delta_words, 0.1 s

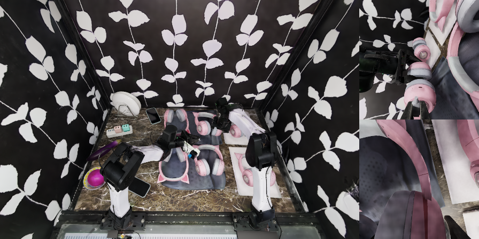R 251 794 583, -1 97 24, 94 9 -31, 57. L 106 736 475, 91 25 34, -18 95 -24, 10. Camera 897, 1 77 64, 100 -2 0

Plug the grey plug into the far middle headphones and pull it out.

R down 1 near 1 tipaway 0 close 40 L right 10 down 4 away 2 cw 1 close 10
